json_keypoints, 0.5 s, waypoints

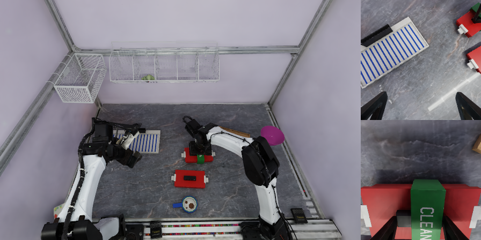R 357 -52 43, 18 2 -98, 3 -100 -1, 59. L 286 263 187, 47 -32 -82, -57 -82 -1, 94. Camera -118 63 894, 64 -2 -77, -2 -100 1
{"right": {"points": [336.0, -53.5, 160.9, 356.0, -12.1, 43.2, 358.3, -91.3, 42.4]}, "left": {"points": [230.0, 302.2, 285.6, 253.6, 216.5, 186.7, 319.2, 310.2, 187.4]}}

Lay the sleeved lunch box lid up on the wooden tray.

{"right": {"points": [346.6, -77.0, 202.8, 365.8, -58.7, 84.2, 365.0, -97.9, 84.5]}, "left": {"points": [230.0, 302.2, 285.7, 253.4, 216.2, 186.8, 319.5, 310.5, 187.5]}}
